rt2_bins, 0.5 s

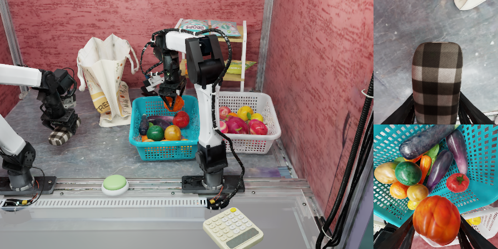R 289 -178 163, 3 -7 -100, 93 -36 5, 68. L 222 222 83, 26 -5 -96, -21 -98 -1, 64. Camera -861 -207 761, 86 -1 -52, -1 -100 0

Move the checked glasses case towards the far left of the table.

0 117 177 128 138 123 133 87 148 165 129 128 128 131 99
